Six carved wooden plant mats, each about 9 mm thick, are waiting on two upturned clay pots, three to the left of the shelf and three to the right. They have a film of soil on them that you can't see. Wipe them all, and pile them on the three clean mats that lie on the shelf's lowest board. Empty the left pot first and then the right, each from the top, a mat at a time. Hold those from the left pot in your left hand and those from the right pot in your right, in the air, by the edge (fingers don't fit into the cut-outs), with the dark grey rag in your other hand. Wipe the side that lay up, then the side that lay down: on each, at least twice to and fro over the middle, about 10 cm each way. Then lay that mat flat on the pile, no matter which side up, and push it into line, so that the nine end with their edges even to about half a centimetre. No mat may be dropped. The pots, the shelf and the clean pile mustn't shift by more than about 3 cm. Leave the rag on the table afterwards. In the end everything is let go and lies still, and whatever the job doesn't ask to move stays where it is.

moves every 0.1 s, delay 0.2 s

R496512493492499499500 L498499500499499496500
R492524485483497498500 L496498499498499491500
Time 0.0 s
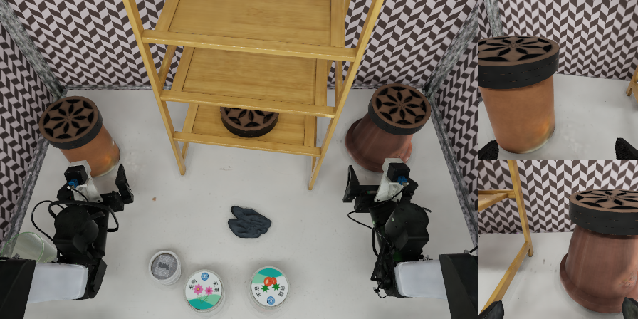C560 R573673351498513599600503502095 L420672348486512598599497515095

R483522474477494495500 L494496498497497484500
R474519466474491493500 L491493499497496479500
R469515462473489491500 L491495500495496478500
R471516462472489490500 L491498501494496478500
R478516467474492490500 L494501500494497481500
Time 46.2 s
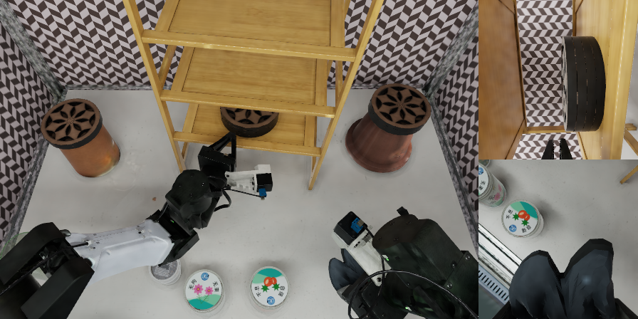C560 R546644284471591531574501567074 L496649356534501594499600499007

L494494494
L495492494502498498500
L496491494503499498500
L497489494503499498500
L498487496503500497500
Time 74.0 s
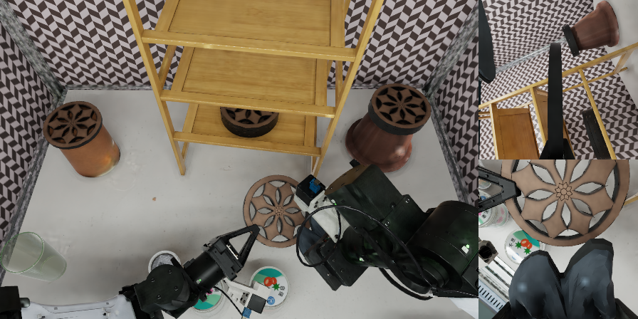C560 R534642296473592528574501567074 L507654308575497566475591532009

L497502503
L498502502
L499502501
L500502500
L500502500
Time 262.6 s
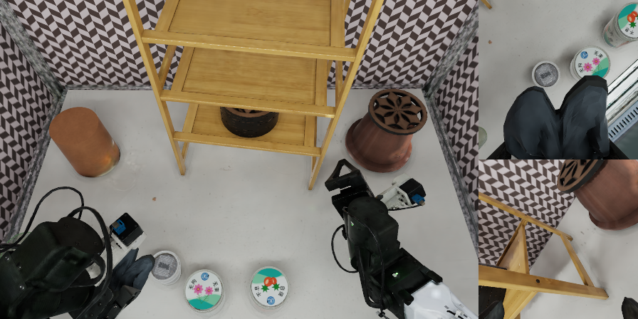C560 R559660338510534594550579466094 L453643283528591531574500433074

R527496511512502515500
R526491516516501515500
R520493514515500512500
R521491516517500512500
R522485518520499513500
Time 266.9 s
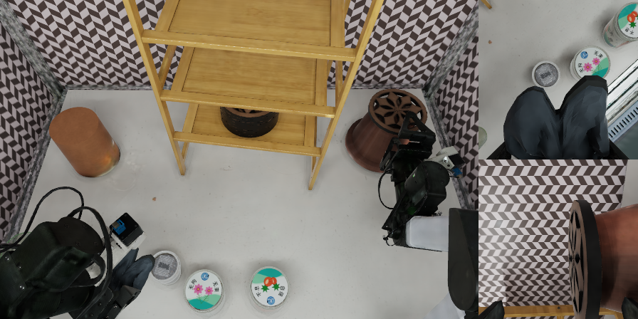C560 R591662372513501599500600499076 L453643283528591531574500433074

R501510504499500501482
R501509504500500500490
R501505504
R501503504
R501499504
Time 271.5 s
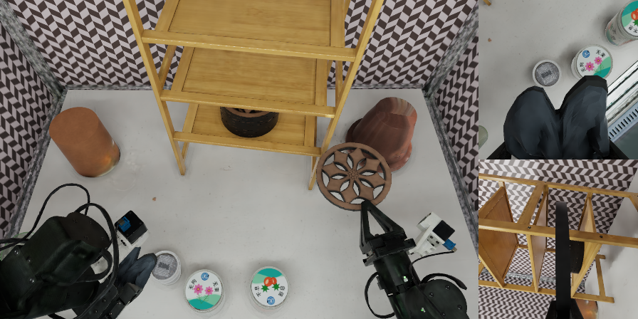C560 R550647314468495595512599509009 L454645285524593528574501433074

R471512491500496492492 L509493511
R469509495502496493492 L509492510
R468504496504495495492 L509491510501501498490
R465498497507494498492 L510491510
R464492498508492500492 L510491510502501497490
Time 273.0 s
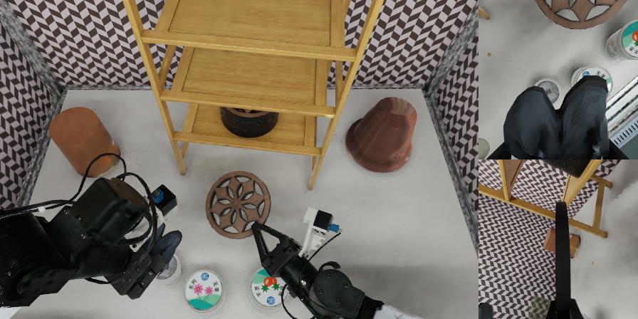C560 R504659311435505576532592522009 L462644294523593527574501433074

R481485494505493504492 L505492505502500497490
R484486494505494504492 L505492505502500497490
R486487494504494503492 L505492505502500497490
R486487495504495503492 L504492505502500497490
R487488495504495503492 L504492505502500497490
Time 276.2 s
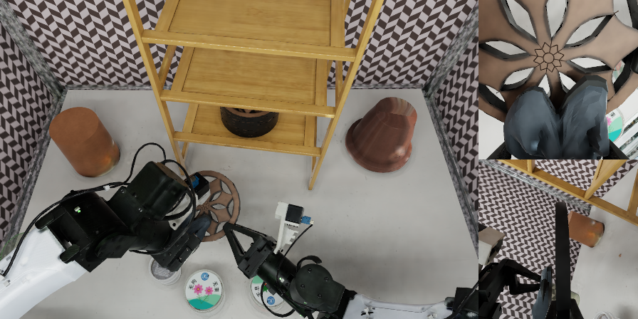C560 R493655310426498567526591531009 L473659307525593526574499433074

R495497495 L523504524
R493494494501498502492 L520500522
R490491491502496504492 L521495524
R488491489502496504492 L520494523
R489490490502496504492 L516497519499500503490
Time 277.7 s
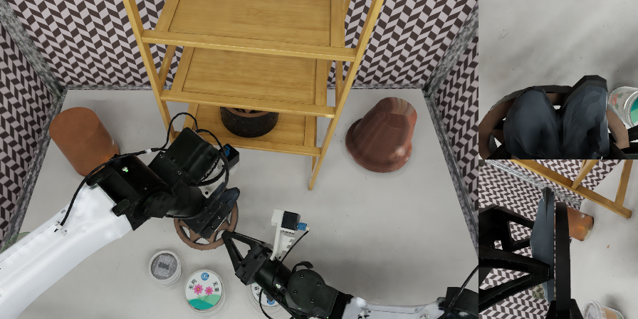C560 R492660308426504567530591529009 L482659316528592527573498432074

R502482505503500505492 L471524468497499504490
R502482505503500505492 L472524469497499504490
R499484502503500505492 L489513488497499504490
R497487499503500504492 L507503508497499504490
R496489498502500504492 L516499518498499504490
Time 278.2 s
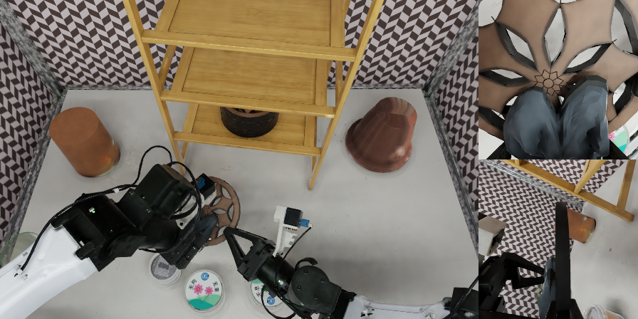C560 R493658309426502568529591529009 L475663308528592526573497432074

R494490496502499504492 L521494524498499503490
R492490493502497504492 L521494524498499503490
R490490492502497504492 L519495521498499503490
R490490491502497504492 L519496522497499504490
R489491491502497504492 L518497521496499505490
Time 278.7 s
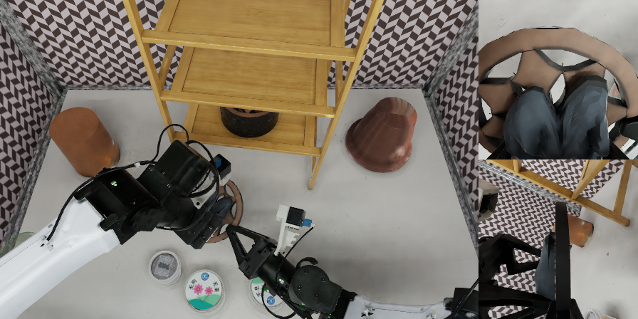C560 R494659310428502570531591528009 L485657319529592528573498432074

R489491491502497504492 L517499520496500505490
R491491494503497504492 L499511500496499505490
R493488497503497505492 L481521480496499505490
R494486498503497505492 L474524471496499504490
R496483500503497506492 L469525466496499505490
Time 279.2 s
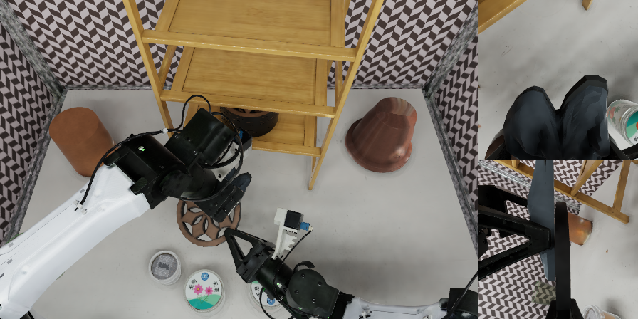C560 R493660308428504569532591528009 L490654324529592528573498432074

R498482502503498506492 L469525466497499504490
R500482503503499506492 L472524469497499504490
R501482504503500505492 L470525467497499504490
R502481505503500505492 L471524468498499503490
R502483504503500505492 L472524469497499504490
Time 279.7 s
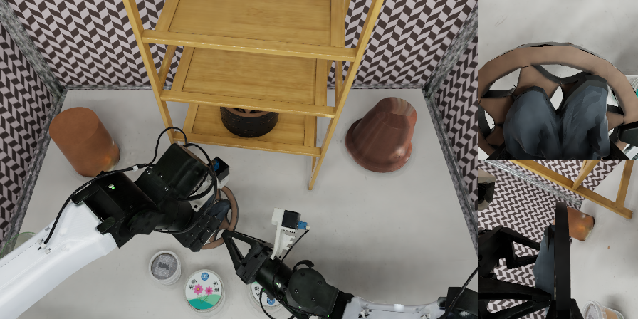C560 R493659308426503567530591529009 L478661312528592527573497432074

R500484503520500490492 L477510475497499504490
R499487502536500474492 L483496481498499504490
R499488502549501461492 L484485482499499503490
R499491502556502454492 L483475481
R499494503559503450492 L482468481501498502490
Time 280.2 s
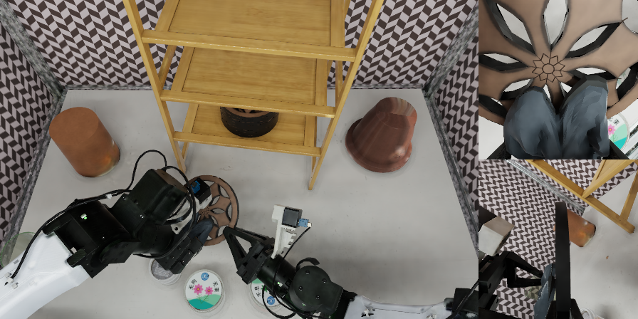C560 R493657308425500566544575550009 L472662305527593526573498432074

R499496503560503448492 L482467480
R499497503561503447492 L479473476499498503490
R499497503561503446492 L476477474498498505490
R499498503560503447492 L472485471497498506490
R499498503556503451492 L471490471496499506490
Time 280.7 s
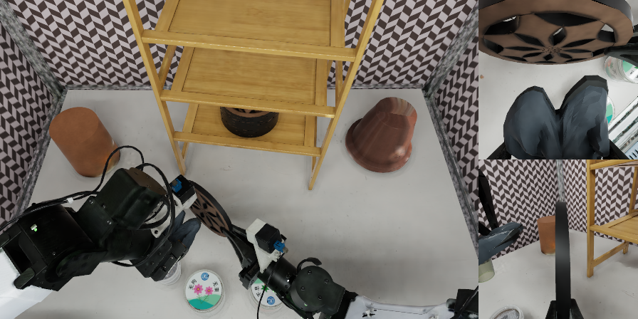C560 R493656308425499566566490575009 L468648300530591530573499432074

R499498503545503461492 L474496475496498506490
R500498504546503460492 L483496483497499505490
R500498504550503457492 L490494491498499504490
R500498503549503457492 L497494498499499503490
R499498503543503462492 L501496502
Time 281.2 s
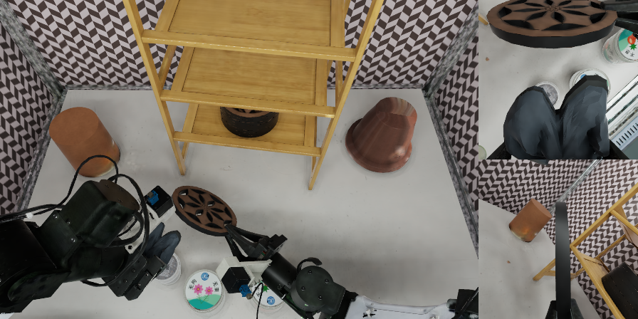C560 R493656308425499566540420545009 L462643293527592528573499432074

R499499503536503469492 L502500503499499503490
R499499503530503473492 L502501503
R500499503521503481492 L501501501
R500499504525503478492 L502500502500499501490
R500499504531503473492 L503499503
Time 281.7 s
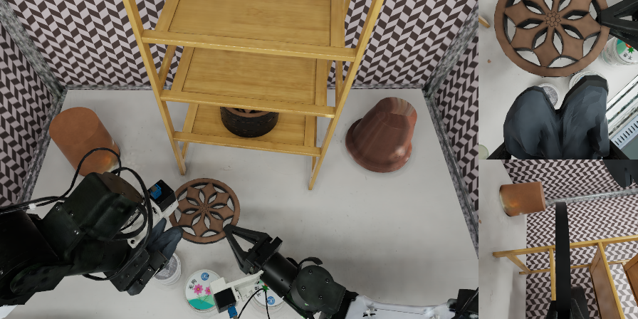C560 R493656309425499566504400503009 L463642295527592528573499432074

R500499504534503470492 L504499504501499500490
R499499503525502478492 L503499504
R499499503515502487492 L501500502
R499499503507502494492
R500499504503502497492
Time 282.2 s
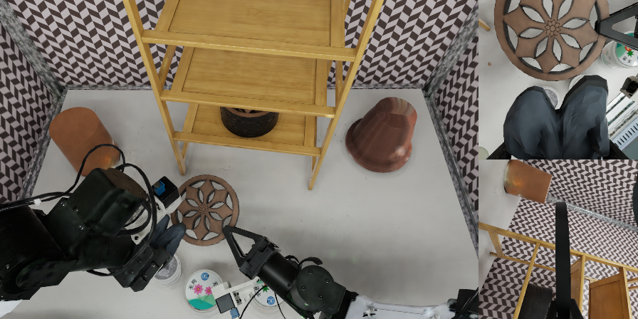C560 R493656309425499566476407471009 L464641296527592528573499432074

R500499504
R500499504
R499499503
R499500503
R500501502
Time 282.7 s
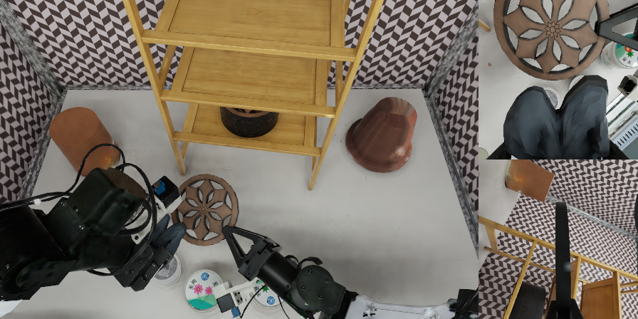C560 R493655309425498566474409468009 L464641296527592529574500432074

R500503501
R501504501
R500503501
R500503501
R500502500
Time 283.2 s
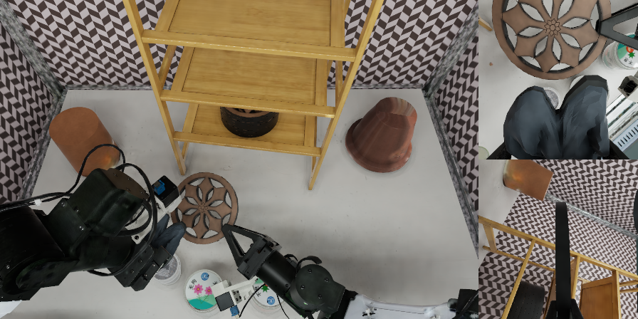C560 R493655309426498567474409468009 L464641296527592529574500433074

hold
hold
hold
hold
L506513506
L511525512
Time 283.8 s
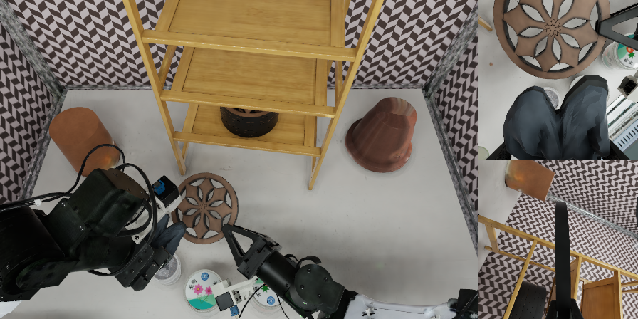C560 R493655309426499567473409469009 L464641297527592529574500433074

L514533515498500500490
L516536518
L519534521500501497490
L516527518500501496490
L515524517500502496490
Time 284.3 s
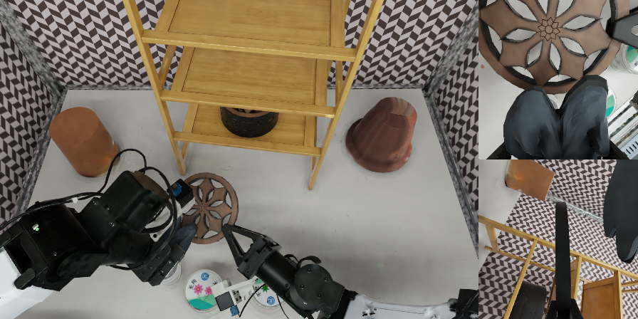C560 R493655309426499567473409469009 L469655301524593527574500433074

L515523516501502496490
L515523514500502497490
L513522513
R498499498 L519508519
R496495495502498502492 L524497525
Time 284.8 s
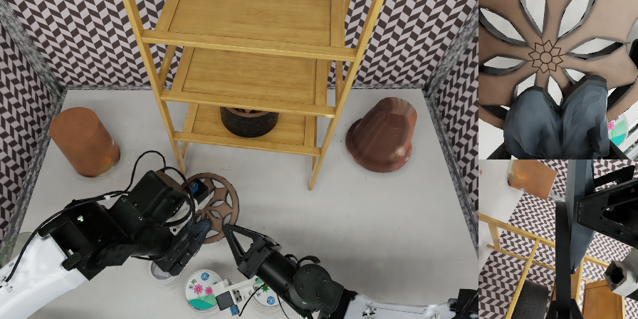C560 R494657311427501569471409471009 L474662306527592528574499433074

R494492492502497504492 L525490528
R493488490503496505492 L527484531
R491487488503496506492 L525484529
R492488489503496505492 L521487526
R492488490504496505492 L520488525
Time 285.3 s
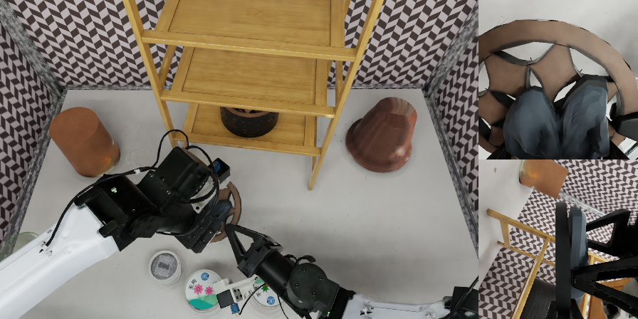C560 R494660310428504570468409473009 L484658317529591529574498432074

R493487491504497505492 L519488525
R493488490504497505492 L518489525
R495486493504497505492 L500502505498501502490
R497485496504497505492 L482514484497501502490
R499483497504497505492 L473519475497501502490
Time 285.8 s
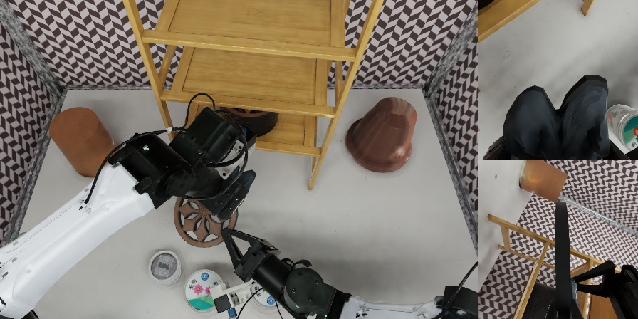C560 R492661309428505569468409473009 L494652327530591529573498432074

R500481498504497506492 L470520470497501502490
R501480500505498506492 L472519472
R502480500505498506492 L474518475
R503479501505498506492 L473518473
R503479501505498506492 L473518472
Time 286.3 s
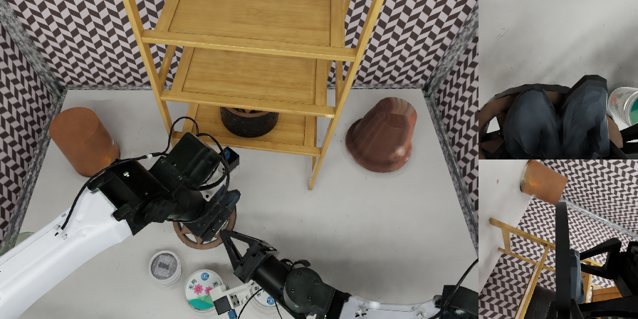C560 R492661309427505568468409473009 L484659316528592527573498432074

R504479501504499505492 L474517473
R502481498504499505492 L491506493
R499483495504499505492 L509495513
R498487495504499504492 L518491522
R496487493504498504492 L522487527
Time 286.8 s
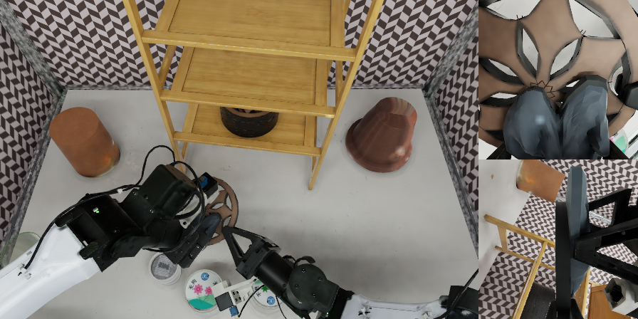C560 R494660311428504569469409473009 L479661311529592528573498432074

R494488490504496504492 L521487526
R493488490504496504492 L519488524
R492489489504496504492 L520488525
R492489489504496504492 L519489526
R493488490504497505492 L518490524
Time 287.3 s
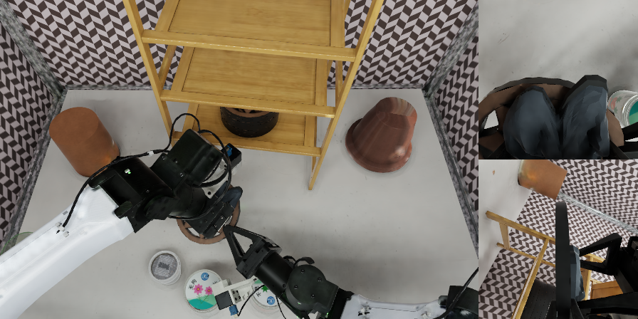C560 R493660310428504570469409473009 L489655322529591528573498432074

R496487493504497505492 L500502504
R498485496504497505492 L482514484498500502490
R499483496504497505492 L473519475497500502490
R500481498504497505492 L470520470
R502480500505498505492 L472518472
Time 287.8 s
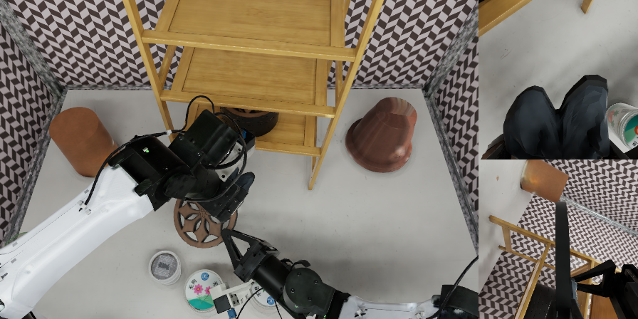C560 R492661309427505568468409473009 L489656322528592527573498432074

R502480500505498505492 L474517474
R503479501505499506492 L473518473
R503479501504499505492 L473518473
R504480501504499505492 L474518474
R506481502502501505492 L476500476499500501490
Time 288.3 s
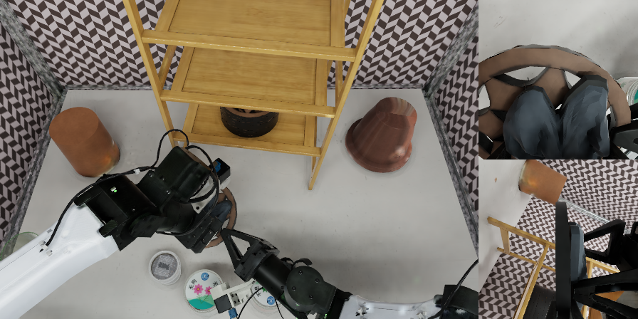C560 R492661309427505568469409473009 L480661312529592527573498432074

R507484502500504504492 L479483478500500501490
R508488503498506503492 L480474480
R511489506496509503492 L476469477500499502490
R514488508495513504492 L474466474
R516485509495515505492 L471468470500499503490
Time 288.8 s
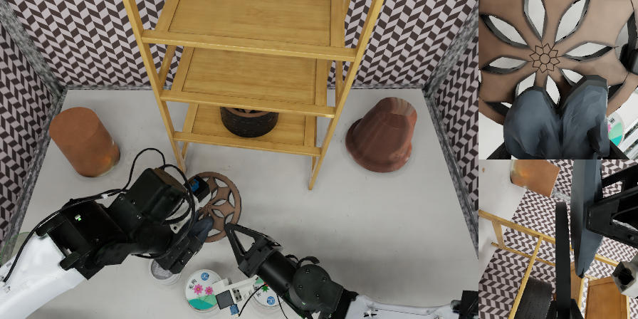C560 R495656311430502571472408474009 L472657305529591529573498432074

R513489507496511504492 L477479476499499503490
R514490509496512505492 L474486474498499503490
R515490509496513505492 L470490470498499503490
R517486509495515506492 L466489464498499503490
R513486506497512506492 L473491472
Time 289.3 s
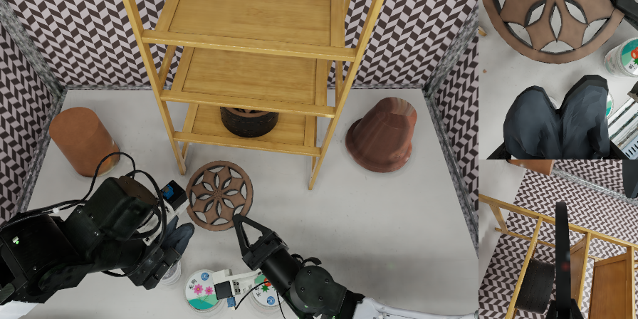C560 R499652314440501580474405482009 L465647297529591531574500433074

R517484508496514507492 L472494472498499502490
R520486510495517508492 L471495471498499503490
R518488508496515507492 L476496475
R520485509496517509492 L482497482
R522486510496518510492 L489500491498498502490
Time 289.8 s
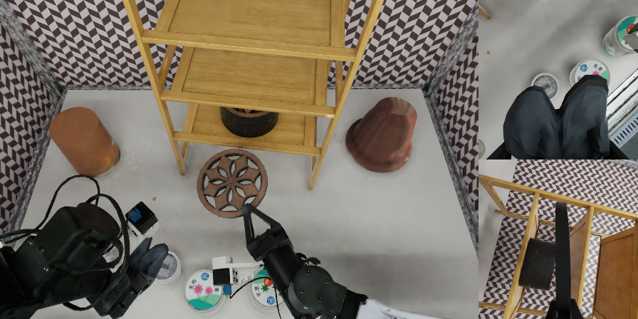C560 R504646317454499589481402489009 L456644286529590532573500432074

R519488508497515508492 L494501496498499502490
R519487508497515509492 L496501497
R519488508497515508492 L496500497
R518488507498515509492 L496500497
R512489508498513507492 L497500498
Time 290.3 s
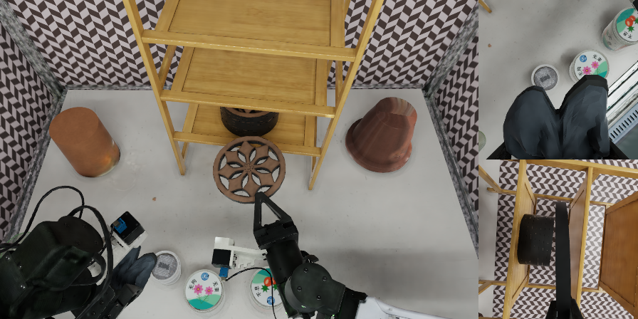C560 R510642320471498596490401495009 L454643284529590532574500433074

R506493507498511505492 L498499499
R501495507498509503492
R499499507498507502492
R499501506498506501492
R498501504498504500492
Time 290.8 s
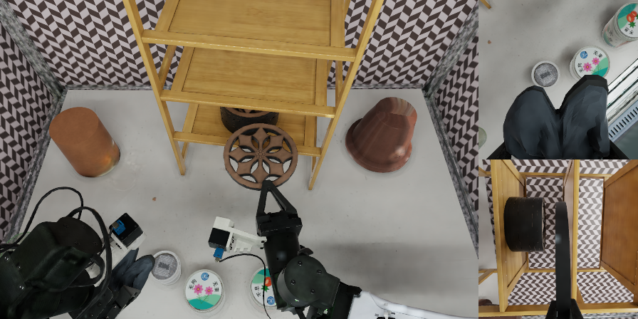C560 R512637323484497599499400497009 L453643283528591531574500433074

R497501504499503499492
R498502503
R498503502
R500502501
hold
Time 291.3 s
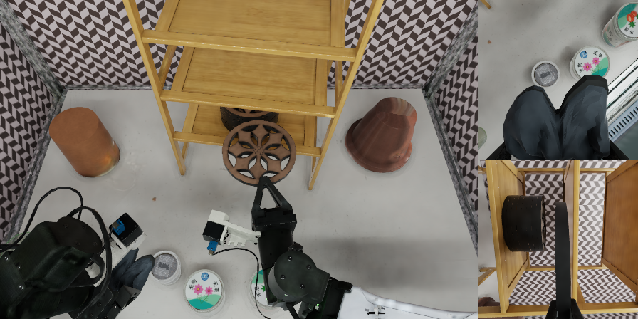C560 R511637324487498599500400497009 L453643283528591531574500433074

hold
R499500510 L496504509499496501490
R498500520 L492507518498492502490
R496501530 L486512528496487503490
R495502534 L484516534494487504490
R492503527499498499492 L488515528495491502490
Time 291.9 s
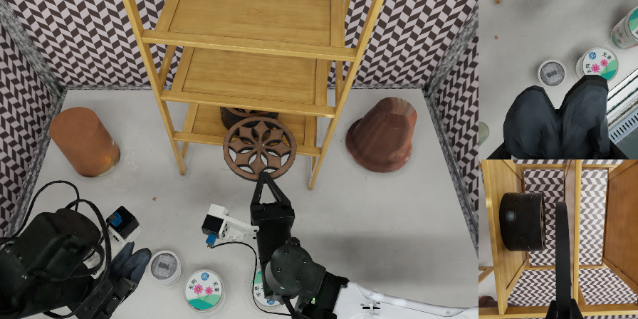C560 R511637330491497600499400497009 L449644288522592531580501441074

R490503525500497499492 L489517528495492502490
R490503527500497499492 L489519529495491501490
R491503525500497500492 L488520527495490501490
R493501527 L487524527494490502490
R493499527500497501492 L487527527494490501490
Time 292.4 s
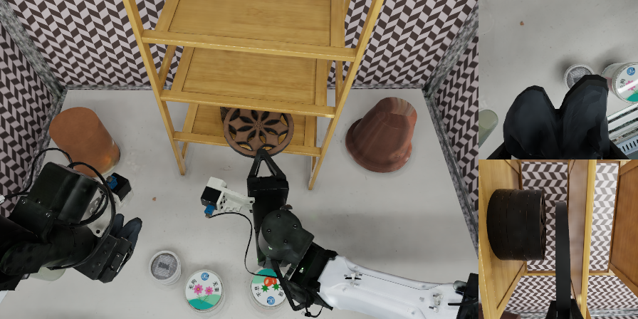C560 R510638342492498600498400498009 L443650301511596526590501457074

R492499527500497501492 L486528527494489501490
R493502527 L486531527494489501490
R493505526499497500492 L486533527495489500490
R493507527499497500492 L485534528495488500490
R494507523499497500492 L486538526495488500490
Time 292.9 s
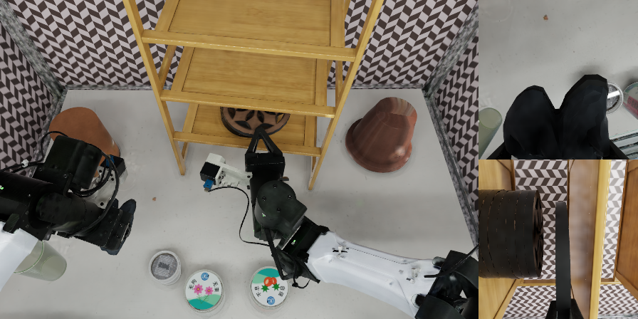C560 R509638353493497600499400497009 L437660312505598519596501471074

R495506519499497500492 L488540524495489500490
R495506515499497501492 L488541521495489500490
R494507511499497500492 L490544517496490500490
R494509508498497500492 L492546514497492500490
R494510505498498499492 L493547510497493500490
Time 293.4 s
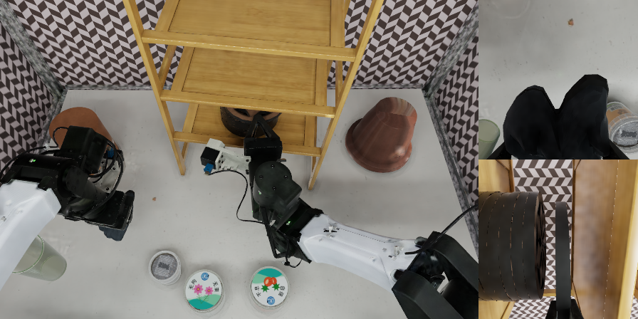C560 R509639361493498600500400498009 L432674322501599512599501484074

R495509504 L494547504496495500490
R496508503 L496545499495496500490
R496507502498498499492 L497541494495497500490
R497505502 L498534493495498500490
R497504502 L498529493496498500490
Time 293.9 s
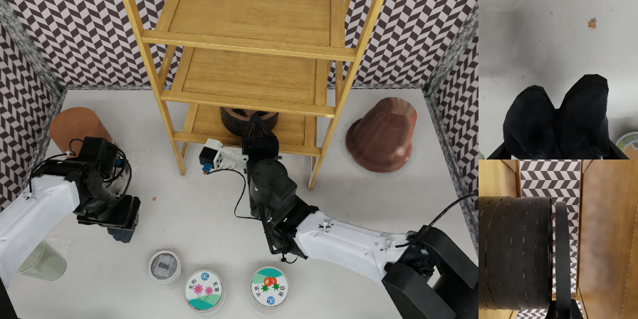C560 R507642362492499600499400499009 L431691324501600506599500488074

R497504502 L497525493496498500490
R498504502 L497523492496498500490
R498504502 L497520491496498500490
R498504502 L497517490496498500490
R499504501 L497515489496498500490
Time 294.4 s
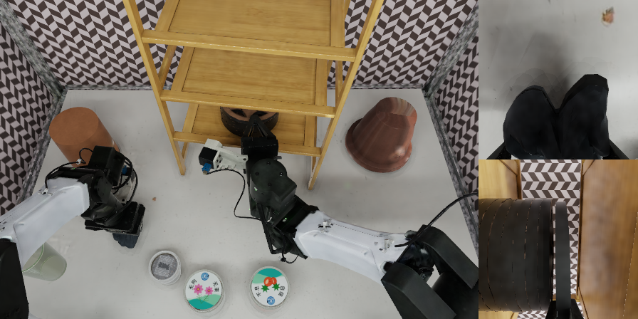C560 R507642362491500600499400500009 L431700324500600504599500488074

R499503500 L497515487495498501490
L497516486494498501490
L497516485494498501490
L497513486495498500490
L497510487495498500490
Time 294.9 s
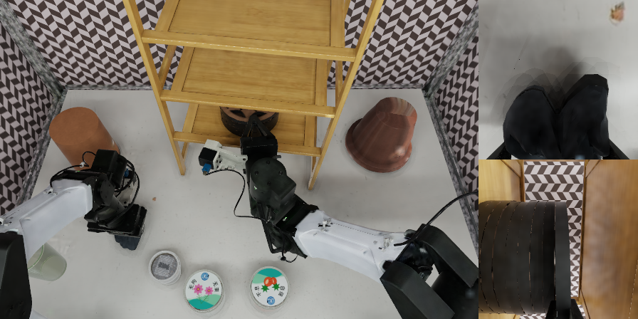C560 R507643362490501599499400500009 L431703323500600503599500488074

L497508488496498500490
L497507488496498500490
L497507488496498500490
L497507488495498500490
L497506489496499500490
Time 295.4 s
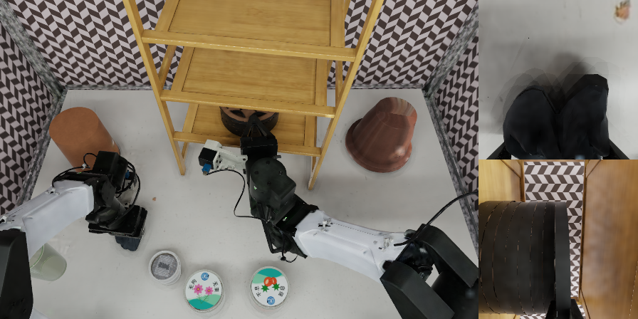C560 R507643362490501599499400500009 L431704323500600503599500488074

L499504492497499500490
L499502494
L500500497
hold
hold
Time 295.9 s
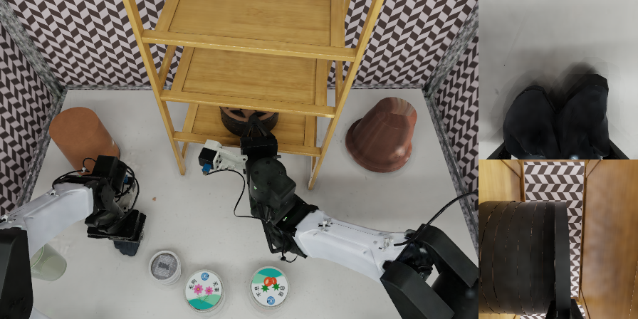C560 R507643362490501599499400500009 L430705321500600500599500490074

hold
hold
hold
R500501500500500500540 L500500501500500500522
R500501500500500500540 L500500501500500500522
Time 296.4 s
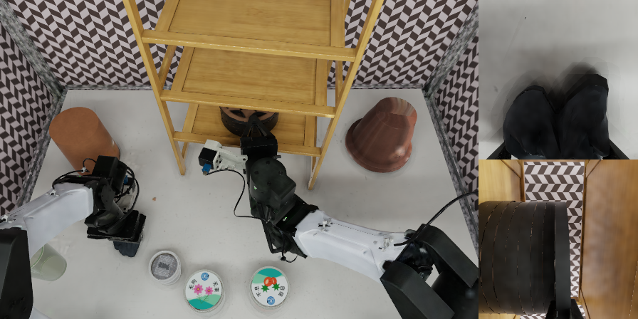C560 R507643362490501599499400500009 L430705320500600499599500490074

R500500500500500500530 L500499501500500500520
hold
hold
hold
hold
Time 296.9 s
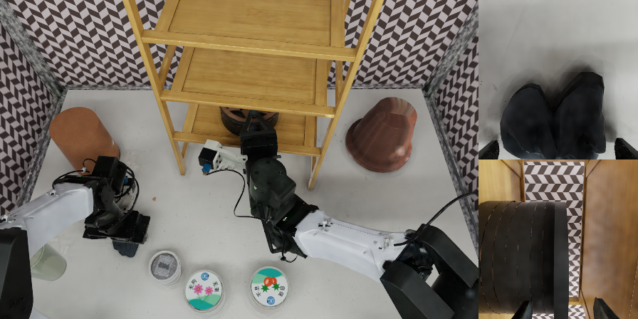C560 R507643362490501599499400500050 L430705320500600499599500490094

L500500502
R501498494 L500500502
R501495488 L500499502
R503495479 L500487502
R504491472 L500475502
R505483470503501501500 L500462500502500500500
R506478474504502502500 L500453497
R507478480504502501500 L500454493
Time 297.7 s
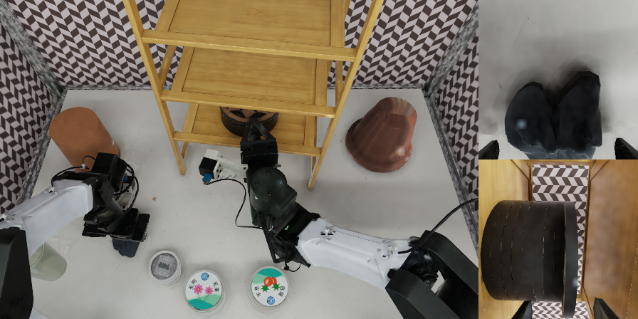C560 R506644356488502599498400502050 L430701321500600499599500490094

R511477490504502501500 L499456486503500500500
R515474498505502501500 L499458480504500500500
R516475502505502501500 L499460478504500500500
R509482504503501500500 L499461479506501500500
R502487505 L499465480507501500500
